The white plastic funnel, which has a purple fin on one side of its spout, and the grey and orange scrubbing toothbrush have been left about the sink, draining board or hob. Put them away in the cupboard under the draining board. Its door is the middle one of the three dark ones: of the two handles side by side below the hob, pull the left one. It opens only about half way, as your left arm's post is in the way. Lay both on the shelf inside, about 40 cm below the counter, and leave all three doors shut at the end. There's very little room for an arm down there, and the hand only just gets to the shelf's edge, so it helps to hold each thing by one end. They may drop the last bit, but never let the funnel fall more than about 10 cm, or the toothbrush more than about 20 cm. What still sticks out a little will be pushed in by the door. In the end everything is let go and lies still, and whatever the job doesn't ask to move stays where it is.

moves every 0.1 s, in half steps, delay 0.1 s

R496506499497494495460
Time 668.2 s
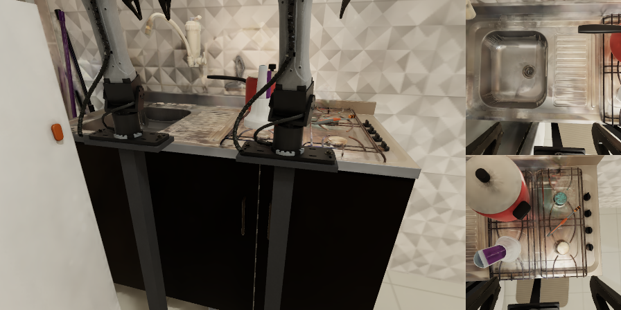C523 R558481445514589544596499470093 L436482477510588546597501476093

R489510496495488489460
R470526493490476482462
R454532488488464474483
R436542482486454468491
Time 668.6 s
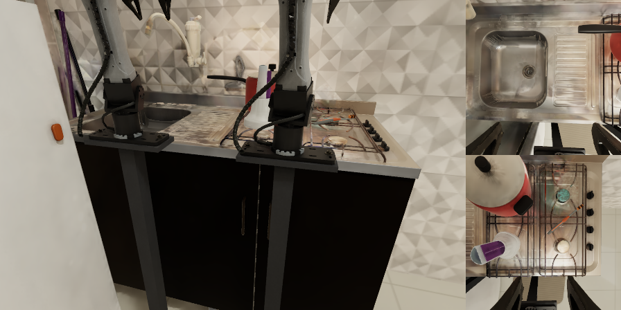C523 R553486444514590540598494481038 L436482477510588546597501476093

R429548478486446466500
R425556476486444464500
R429558476486442466500
R431562477488442466500
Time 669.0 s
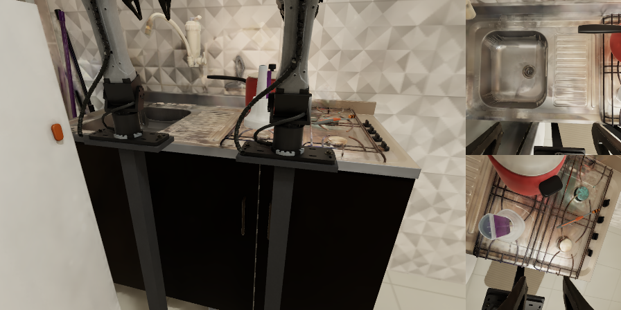C523 R537496440514592536597480514038 L436482477510588546597501476093

R435562476490444467500
R435562476492442467500
R437562476493442469500
R437564476495442468500
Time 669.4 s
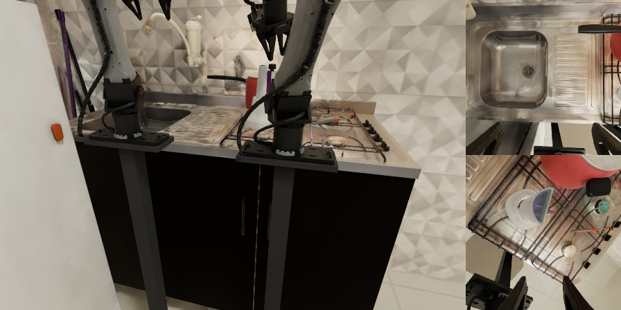C523 R523509435515593534582469548038 L436482477510588546597501476093

R439566475495442470500
R439568475497442470500
R439566475499442471500
R438566471500442473500
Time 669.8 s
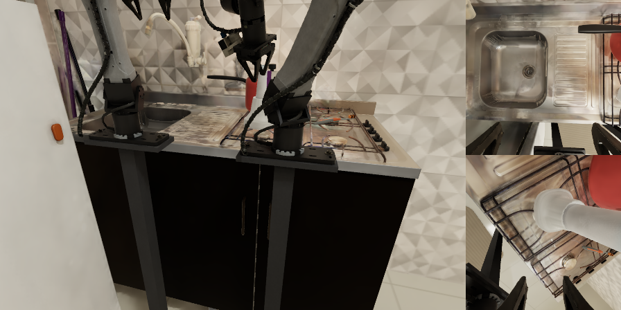C523 R511521429516593534555463575038 L436482477510588546597501476093

R437570469500442473500
R441572467500442473500
R442574464502442473500
R446572461502444473500
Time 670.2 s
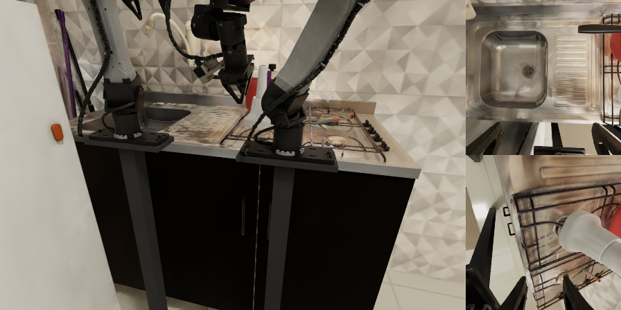C523 R500534421516592536521461590038 L436482477510588546597501476093

R448572461502444473500
R454572461502448475500
R458574461502448475500
R460576462502450475500
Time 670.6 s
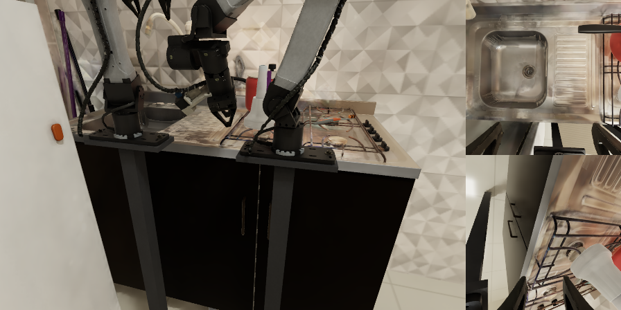C523 R491547413517590539487462592038 L436482477510588546597501476093

R460580462502452475500
R463584465503456477500
R466588467503458477500
R473590471503460479500
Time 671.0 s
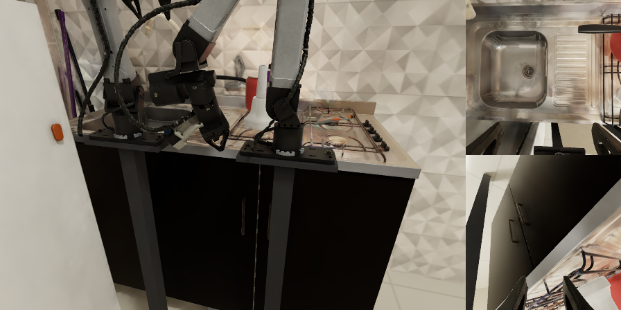C523 R485562405520588543460468586038 L436482477510588546597501476093

R476592475504462481500
R484592483504466483500
R489590488504470483500
R497588497503472485500
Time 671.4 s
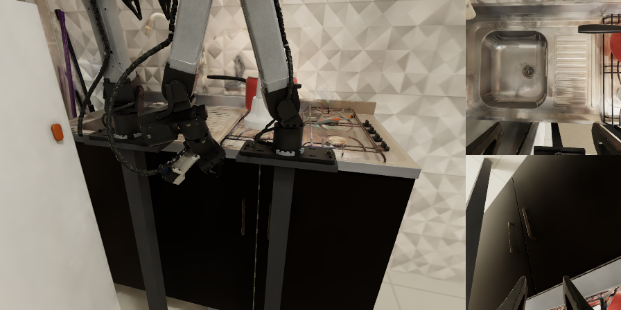C523 R484578400523586546442474577038 L436482477510588546597501476093

R499584502501474485500
R502580510497476488500
R509578514497476486500
R518576523494476485500
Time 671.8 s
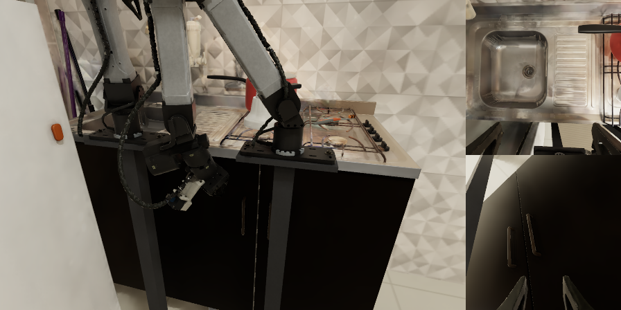C523 R485592400523585546432480571038 L436482477510588546597501476093

R528576531492478483500
R538574538490480482500
R544572541488480482500
R549562536490484482500
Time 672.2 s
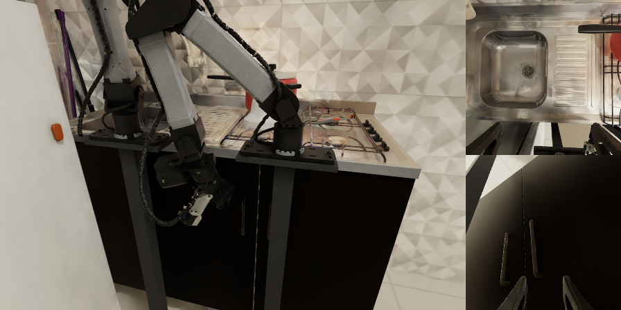C523 R490605405527586543427489568038 L436482477510588546597501476093

R552552531490488482500
R550534521492492481500
R546522514494496483500
R532510507497496486500
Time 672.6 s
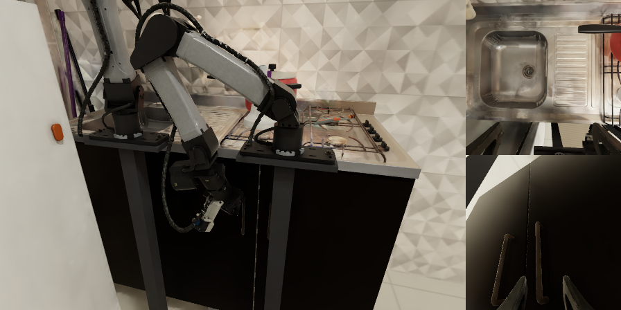C523 R497612409531587539426496567038 L436482477510588546597501476093

R525504500499496488500
R522500499499496488500
R524498498499496486500
R528498498499498486500
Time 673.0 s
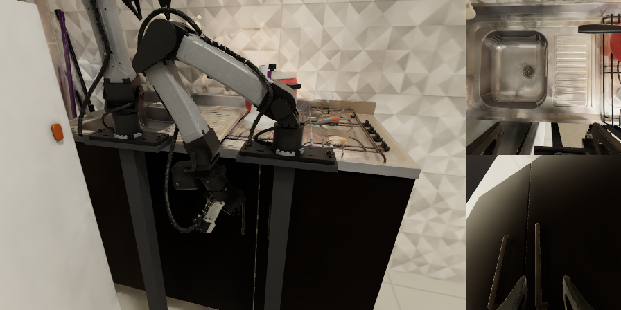C523 R496613410530587539426495567038 L436482477510588546597501476093

R528498498499498486500
R528496498499498486500
R522496499499498488500
R514496499501498494500
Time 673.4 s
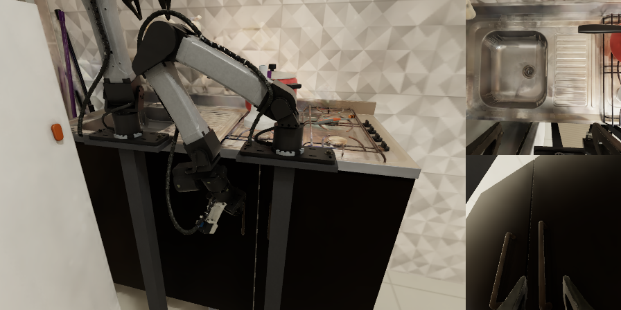C523 R499613409533586539425499566038 L436482477510588546597501476093

R508498500
hold
hold
hold
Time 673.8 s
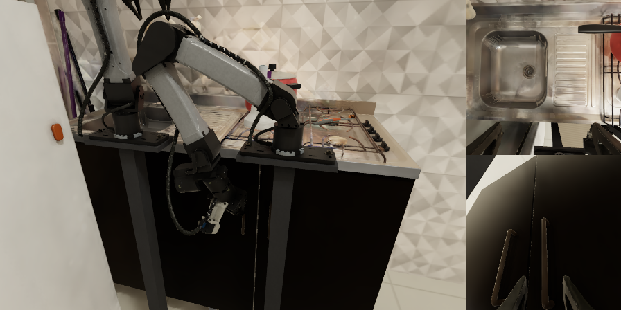C523 R499613409534585540425500566038 L436482477510588546597501476093

R499504504500498502490
R494508510501496504490
R498516519501496504495
R500522527501496506500
R505526530501498506500
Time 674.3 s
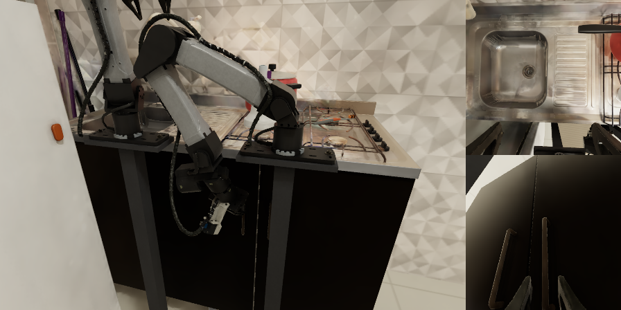C523 R501615411535585539424501565029 L436482477510588546597501476093

R505528532
R503522524501498504500
R504516518501500504500
R494508512
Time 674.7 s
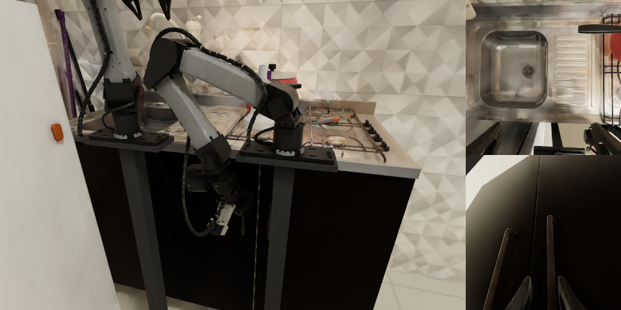C523 R506618414537585538425503566029 L436482477510588546597501476093

R488506509503500505500
R485504508503500505472
R487504507503500505472
R494502501500500502488
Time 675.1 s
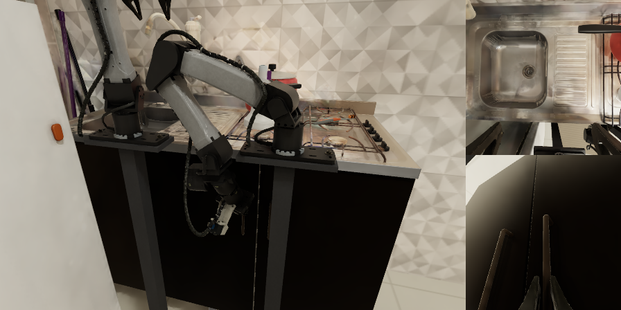C523 R504619415535585540424500565008 L436482477510588546597501476093

R497502497499502502493
R497502497499502502493
R497502497499502502493
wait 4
R499500496
R501500494500504500493
R503500479500506500493 L508502500500504500500
R506498466500510498493 L516504498500508500500
R509494442499514496505 L542510496498520500500
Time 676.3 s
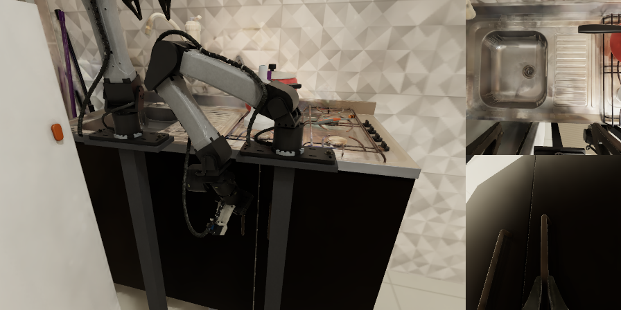C523 R504619414535585540424500565008 L436482477510588546597501476093

R514490427498520492500 L566516493498530500500
R510486409499530488500 L597524486498544500500
R509480397500540484500 L613528482498552500500
R496478388502548481500 L626530479498558499500
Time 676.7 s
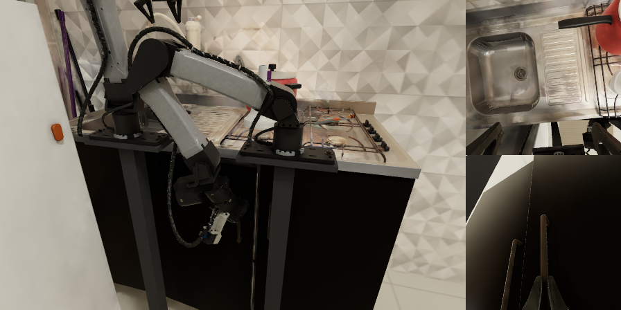C523 R499619403536585539428499569008 L450485475518590540590501457093

R485474384502554481500 L630528476500560498500
R469476384502556483500 L632532475498560499500
R457476387502556483500 L635536473497560497500
R444478394501554485500 L634538469497558497500
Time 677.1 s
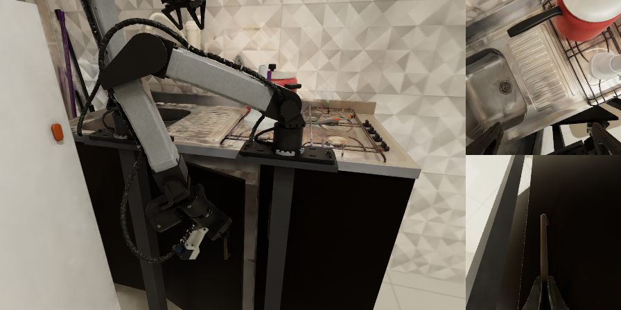C523 R487619386544584531444499583008 L470490470529591531572501430093

R438480403503552487500 L633538465499558496500
R440482419503546487500 L633538463501556496500
R439486430503542487500 L635538460501556496500
R442490446502534489500 L632542459501554496500
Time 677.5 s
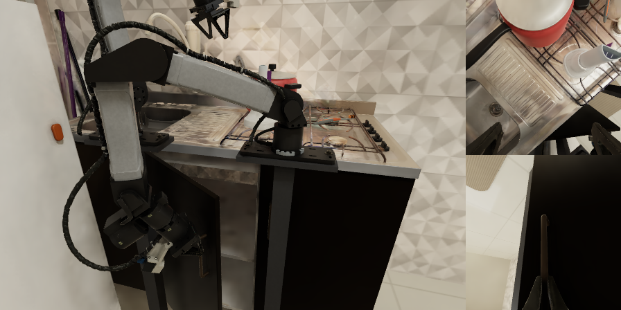C523 R472619372550585519465500594008 L491497463536591520548500412093

R444494455502528491500 L632544457501554494500
R458498471501518494500 L618540458501548494500
R467500481501512498500 L604536459501542494500
R484502491 L577526468501530496500
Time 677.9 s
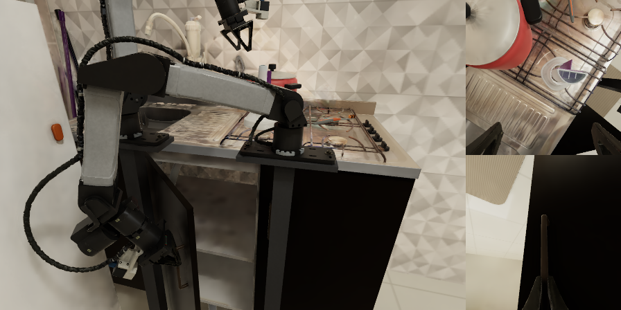C523 R462619366552585512478500597008 L508505456538592509524500403093

R489504496500500500500 L556518477499522496500
R496504499 L534504486499514496500
R498504500 L521496493499508494500
R498504500 L517492494499506494500
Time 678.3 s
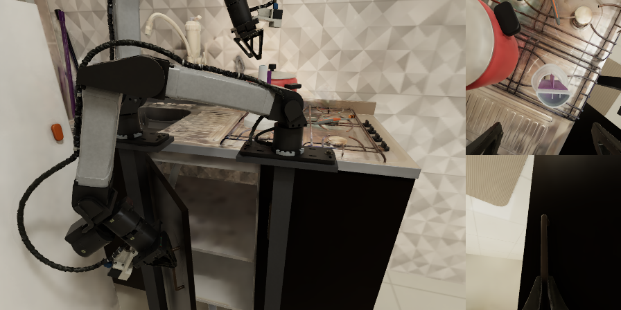C523 R461619365552585511479500598008 L513509454538592507517500401093

R498504500 L515490494499506494500
R498504500 L515492494499506494500
R498504500 L515492494499506494500
R498504500 L511494493499504496500
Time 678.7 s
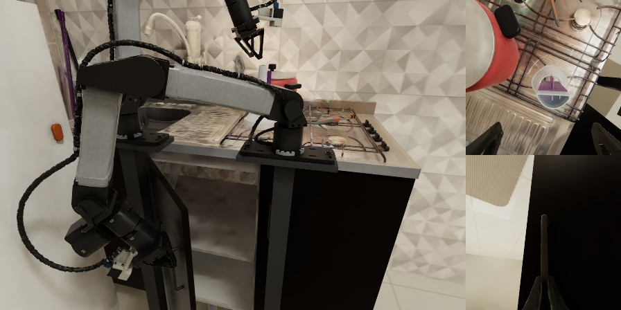C523 R461619365552585511479500598008 L514508454539592506516500401093

R499504502 L509498496
R500504502 L505500497
R500504502
R500504502
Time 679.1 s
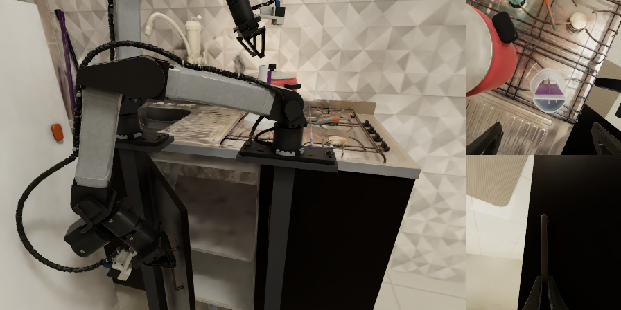C523 R460619365552585511479500598008 L516507453540591505515499401093

R500504502
R500504500
hold
L512506506501500496474
R500504500 L525514509504502493474
R500504500 L537540508504504493486
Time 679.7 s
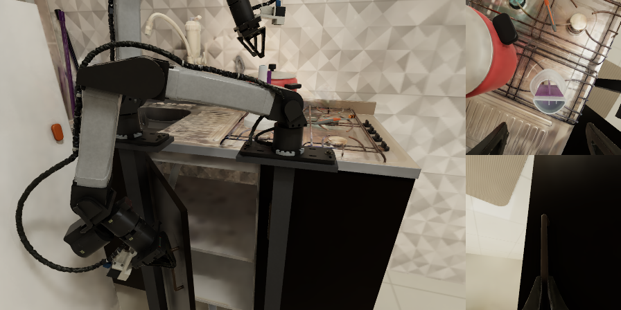C523 R460619365552585511479500598008 L517507454542590506515500401068

L542566503503504495500
R500504500 L532582497499504502500
R500504500 L526578496497502505500
L514556499
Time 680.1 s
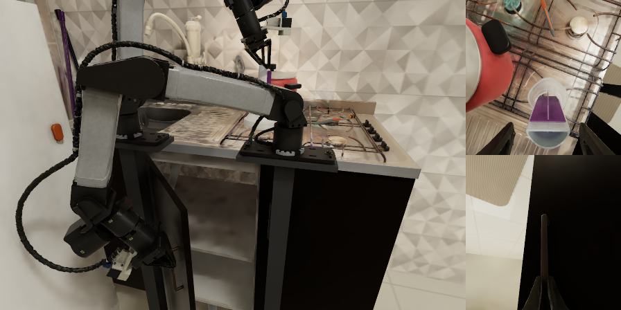C523 R460619365552585511479500598008 L522517453542590505511500401068

L503542497497500505500
R500504500 L496526499
R500504500 L496518499
L493514497499498502460
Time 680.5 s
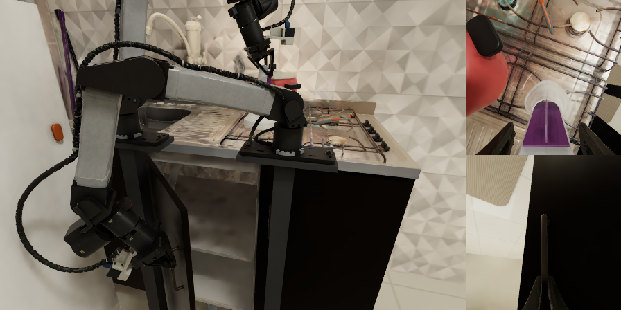C523 R460619365552585511479500598008 L524521453542591504511500401068

R500504500 L493514497499498502460
R500504500 L493514497499498502470
L491514498499498504474
R500504500 L491514496499498504474
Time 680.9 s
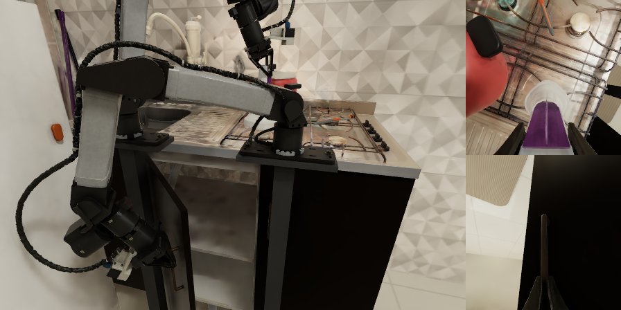C523 R460619365552585511479500598008 L524521453542590504510500401046

L491514498499498504474
L491514498
L491514498
L491514498
L491514498
L491514498
L491514498
L491514498
R500504500 L491514496
L486508495497498507490
L482504492496498509490
L477490489494496512490
L472476486493494514490
R500504500 L461460474489488515490
L456448469489482515490
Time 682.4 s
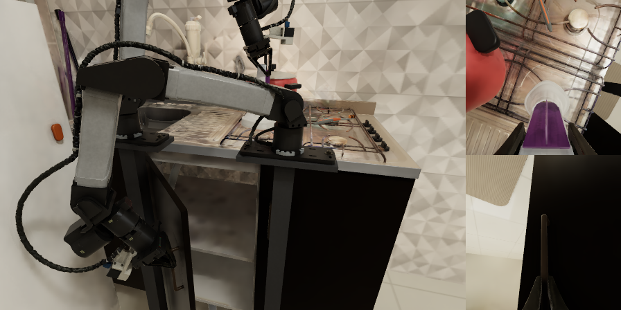C523 R460619365552585511479500598008 L522519452539592502511497401046

L452448462491480512490
L447444457494478510490
L455444465499484504490
L465446475502488500490
